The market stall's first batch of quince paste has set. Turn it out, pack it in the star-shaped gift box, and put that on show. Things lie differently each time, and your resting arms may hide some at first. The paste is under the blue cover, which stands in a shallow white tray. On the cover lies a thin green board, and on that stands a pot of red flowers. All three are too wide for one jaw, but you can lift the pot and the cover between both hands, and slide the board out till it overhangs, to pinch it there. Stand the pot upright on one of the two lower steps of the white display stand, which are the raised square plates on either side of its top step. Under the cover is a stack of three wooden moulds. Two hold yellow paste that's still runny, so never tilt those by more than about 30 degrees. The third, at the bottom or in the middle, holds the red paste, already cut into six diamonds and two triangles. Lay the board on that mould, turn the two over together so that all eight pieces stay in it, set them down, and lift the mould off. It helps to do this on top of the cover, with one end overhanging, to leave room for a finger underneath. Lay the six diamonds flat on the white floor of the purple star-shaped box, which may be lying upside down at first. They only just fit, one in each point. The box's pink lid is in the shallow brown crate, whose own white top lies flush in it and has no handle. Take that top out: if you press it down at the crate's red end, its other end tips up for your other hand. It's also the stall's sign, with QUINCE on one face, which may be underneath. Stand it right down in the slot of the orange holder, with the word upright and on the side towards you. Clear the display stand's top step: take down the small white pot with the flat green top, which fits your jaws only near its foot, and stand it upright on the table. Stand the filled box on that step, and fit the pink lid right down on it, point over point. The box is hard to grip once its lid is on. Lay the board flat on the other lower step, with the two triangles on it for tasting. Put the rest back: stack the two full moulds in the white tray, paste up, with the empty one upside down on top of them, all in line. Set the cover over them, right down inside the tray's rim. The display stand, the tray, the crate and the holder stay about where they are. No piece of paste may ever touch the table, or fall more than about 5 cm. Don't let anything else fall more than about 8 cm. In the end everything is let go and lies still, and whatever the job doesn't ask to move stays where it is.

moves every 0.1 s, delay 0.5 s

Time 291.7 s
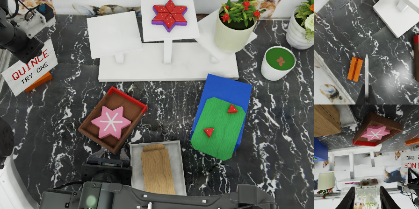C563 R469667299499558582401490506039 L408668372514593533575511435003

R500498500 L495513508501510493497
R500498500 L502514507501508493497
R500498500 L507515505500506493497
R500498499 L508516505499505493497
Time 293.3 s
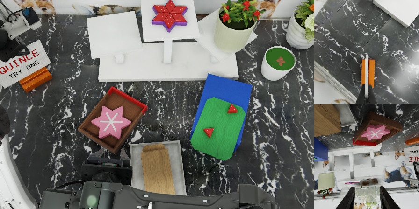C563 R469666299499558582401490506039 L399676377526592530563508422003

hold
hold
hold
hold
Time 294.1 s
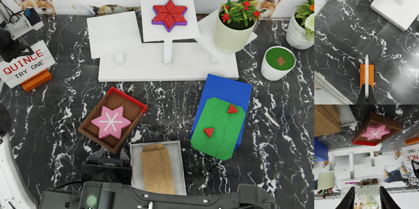C563 R469666299499558582401490506039 L401678378531590530561505421003

L499510497
L500512498
L500513498
L499509499
L499506499
L500504499
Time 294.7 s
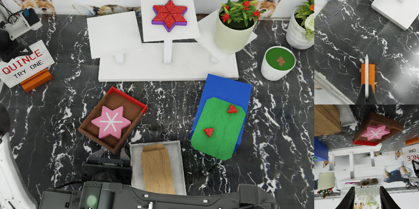C563 R469666299499558582401490506039 L400678378532590530561505421003

L500503499
L500501499
L500500499
L500503499
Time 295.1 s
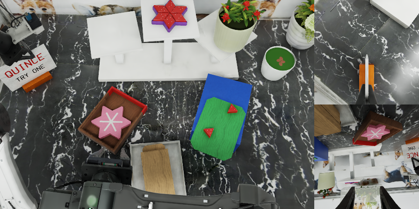C563 R469666299499558582401490506039 L400683378533590528561503421003

L500503499
L500500500
hold
hold
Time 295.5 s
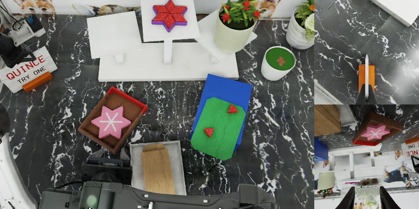C563 R469666299499558582401490506039 L400685378533590528561502421003

hold
L500500500500500500540
L500500500500500500540
L500500500500500500529
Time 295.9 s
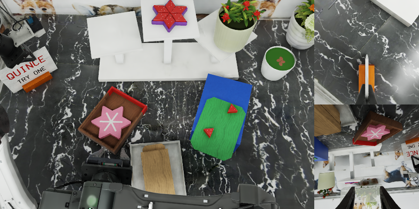C563 R469666299499558582401490506039 L400685378533590528561503421003

hold
hold
hold
hold
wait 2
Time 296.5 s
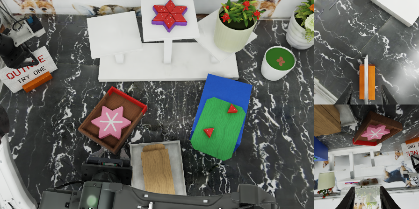C563 R469666299499558582401490506039 L400685378532590529561504421044

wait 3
R502500503499502503540 L500490499
R505500505497504506540 L500480499
R507500507494507513527 L501472500501499501500
R510500509491510519506 L503473498500499502500
R511500508490512522500 L506481492497493500500
R509502507489512524500 L508484489495488500500
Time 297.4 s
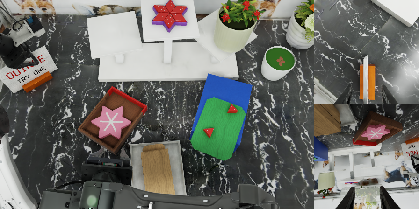C563 R469666299499558582401490506048 L400685378532590529561504421044

R507504505488512525500 L510487485493481499500
R506506504488512525500 L512479485494476500500
R504505505488512526500 L515474487496474501536
R503505505488512527500 L515476489497472501536
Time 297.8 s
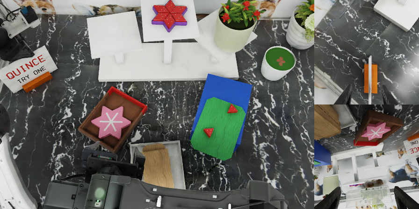C563 R472665301498561579403480513083 L400675379531589533561508421044

R503505505488512527500 L515486489495471501519
R502504505488512527500 L516493489494470501500
R501503505488512527500 L517498490494470501500
R500503505488512528500 L519500490494470501500
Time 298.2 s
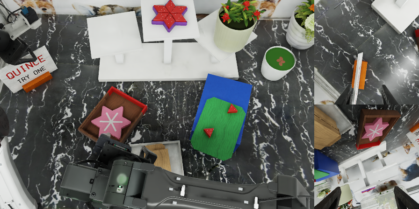C563 R477664304493567574412462527083 L403674374530591528572498431052

R500503505488512528500 L520501490495470501500
R500502505488512528500 L520502491495469501500
R500501505488511528500 L521505490494469501500
R500500506488511529500 L521507490494469501500
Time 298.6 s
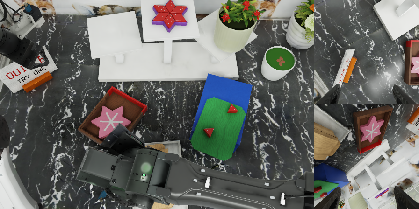C563 R481664306487572569427446542083 L410672368525593527587491451080

R500500506488511529500 L522510489493470502500
R499499506488511529500 L522511488493470502500
R498498507488511529500 L522511488494470503500
R498498507488511529500 L521511488494470503500
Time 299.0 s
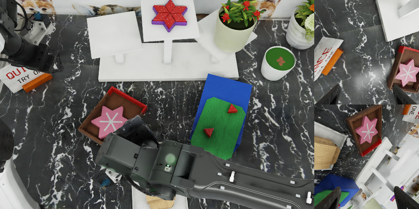C563 R485664308477574563450435557083 L419676362520596521596485478080

R499497508489511530500 L520510488494469503500
R500496508489511530500 L520509488494469503500
R500495508489511530500 L519509487494469503500
R500493509489511531500 L518508486494470504500
